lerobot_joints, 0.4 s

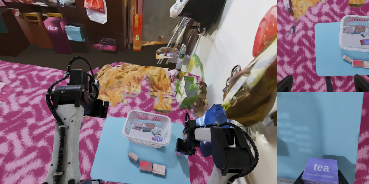R joints 4 109 48 -27 -9 13, 284 -182 49, 2 16 -99, -14 -98 -17, 44. L joints 12 78 97 -84 6 12, 277 269 403, 44 -2 -90, -3 -100 1, 94. Camera -81 64 934, 68 4 -73, 10 -99 3
{"right_j1.pos": 4.1, "right_j2.pos": 109.2, "right_j3.pos": 48.5, "right_j4.pos": -27.4, "right_j5.pos": -9.4, "right_j6.pos": 12.7, "right_grip.pos": 47, "left_j1.pos": 12.1, "left_j2.pos": 77.9, "left_j3.pos": 97.1, "left_j4.pos": -83.7, "left_j5.pos": 6.4, "left_j6.pos": 11.9, "left_grip.pos": 100}

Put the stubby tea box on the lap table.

{"right_j1.pos": 4.1, "right_j2.pos": 111.1, "right_j3.pos": 48.4, "right_j4.pos": -27.4, "right_j5.pos": -9.9, "right_j6.pos": 12.7, "right_grip.pos": 43, "left_j1.pos": 12.1, "left_j2.pos": 77.9, "left_j3.pos": 97.1, "left_j4.pos": -83.7, "left_j5.pos": 6.4, "left_j6.pos": 11.9, "left_grip.pos": 100}
